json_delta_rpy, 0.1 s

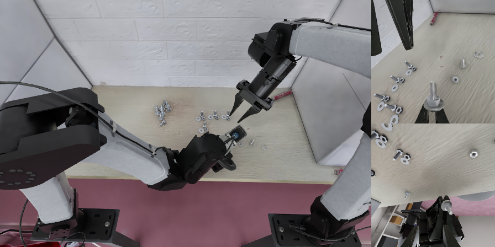R 268 -120 135, -26 47 -84, -61 -76 -24, 28. L 226 -94 71, 71 -58 -40, -70 -63 -35, 9. Camera -85 12 569, 60 3 -80, 3 -100 -1

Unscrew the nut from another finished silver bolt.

{"right": {"position": {"x": -1.4, "y": -1.7, "z": -1.9}, "rotation": {"roll": -0.1, "pitch": 0.3, "yaw": -0.1}}, "left": {"position": {"x": 0.7, "y": -0.5, "z": 0.9}, "rotation": {"roll": -1.1, "pitch": -0.7, "yaw": 0.7}, "grip": 0.00}}
